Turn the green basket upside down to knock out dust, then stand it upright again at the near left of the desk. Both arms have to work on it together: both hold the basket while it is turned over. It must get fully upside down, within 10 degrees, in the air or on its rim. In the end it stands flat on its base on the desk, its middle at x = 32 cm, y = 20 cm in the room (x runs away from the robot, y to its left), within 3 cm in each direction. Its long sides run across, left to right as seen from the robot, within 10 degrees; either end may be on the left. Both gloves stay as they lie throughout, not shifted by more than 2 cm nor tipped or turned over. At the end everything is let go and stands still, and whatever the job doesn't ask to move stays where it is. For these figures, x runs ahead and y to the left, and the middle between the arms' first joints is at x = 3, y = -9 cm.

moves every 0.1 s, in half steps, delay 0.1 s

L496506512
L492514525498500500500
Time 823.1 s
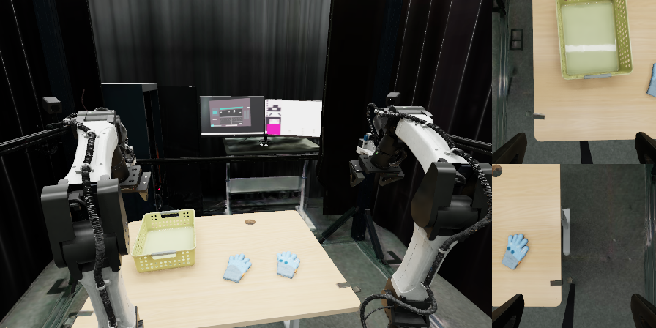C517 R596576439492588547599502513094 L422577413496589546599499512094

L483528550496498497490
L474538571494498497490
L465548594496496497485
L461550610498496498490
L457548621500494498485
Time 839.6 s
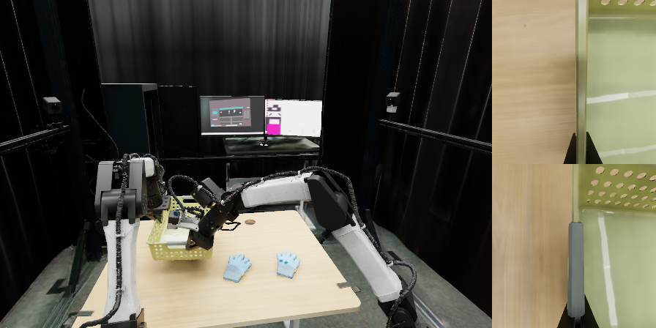C517 R458620424436574520495470595003 L426615462501592539600497506003

R519418555574492520498 L524302515574494520497
R521418564576494519498 L528304518576494521497
R523412568576496517498 L532304517576496519497
R525406570579494515498 L535300513578494519497
R528398575579496515498 L541296508580496517497
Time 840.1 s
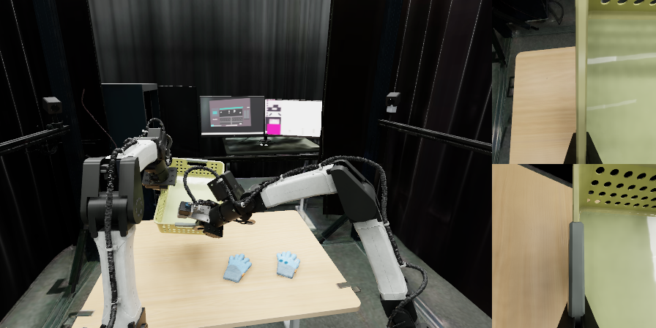C517 R463606432428553544500436577003 L433584464491571570600506507003

R530390575581496513498 L544292500582496517497
R532382573581496513498 L550290491582498517497
R535372571583498513498 L555288483584498518497
R537364568585500514498 L562288474584500518497
R538358562585502516498 L567288467584502518497
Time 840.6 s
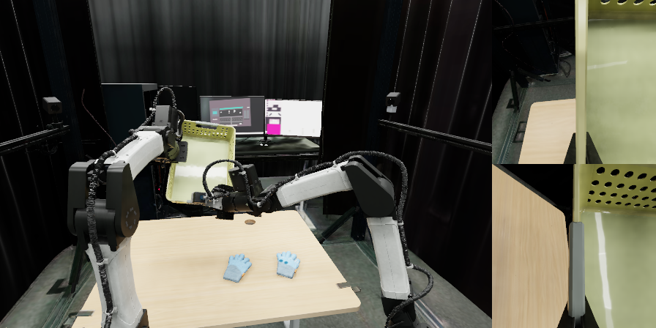C517 R471590444424526560507411546003 L444555465486536592599512510003

R542350558585502516498 L573290456584504518497
R545344553585502516498 L576292446584504518497
R550338545585504514498 L580298432584504518497
R553334538585504514498 L583306423584504518497
R559334528585504514498 L589316413585506516497
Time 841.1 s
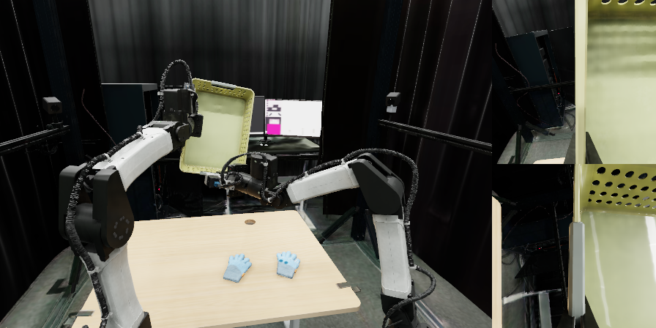C517 R481567456426490567518402505004 L458523461488492599597518514003

R562332521583504513498 L592324406583506515497
R565330511583504512498 L593334398583506515497
R566326505583506512498 L594342392583508515497
R571328500583506510498 L596356388583508513497
R572332494583506510498 L599368384583508515497
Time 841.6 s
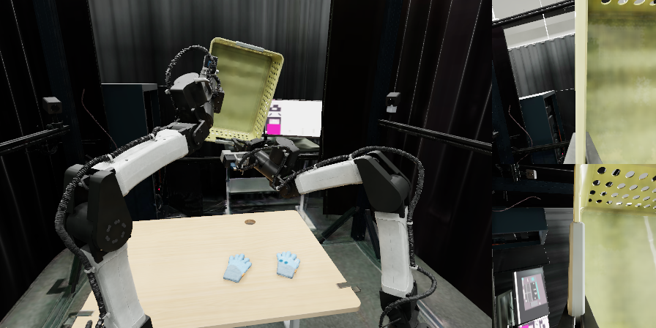C517 R494539462431454556527412462004 L476496448494449586596521519003

R573336480583504510498 L600382377583508515497
R573340472583506512498 L601394371582508517497
R570352459582504509498 L597416368580508517497
R569362453580504509498 L595432368578506517497
R566374445576504506498 L593450369577506515497
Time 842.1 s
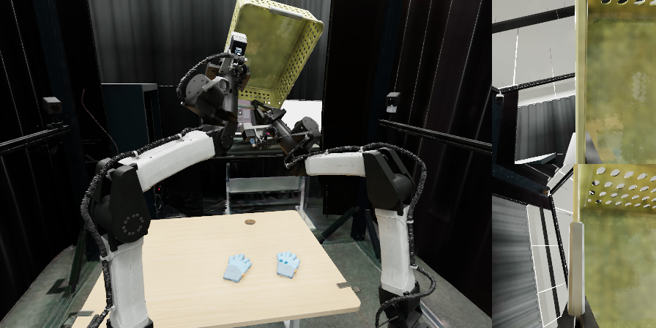C517 R511508458438428530530442424004 L495475427503415552596518524003

R567380439574504506498 L593462369575506514497
R566390428572504504498 L589476369573506514497
R565398424570506506498 L581486368571506512497
R561412422564508503498 L574496377567506511497
R557422423558508502498 L568502386561508510497
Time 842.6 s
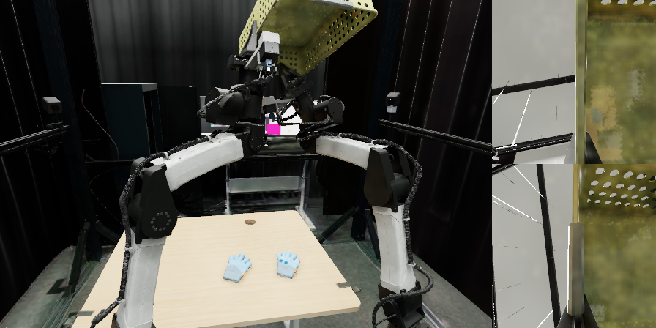C517 R526485446443418498528483406004 L510468404510401511596512525003

R546440434548508501498 L557506407549508509497
R534454444538506499498 L547508426541506508497
R518474470525504497498 L535508454525502506497
R508488489515504496498 L524506473516502504497
R494502511 L517504494
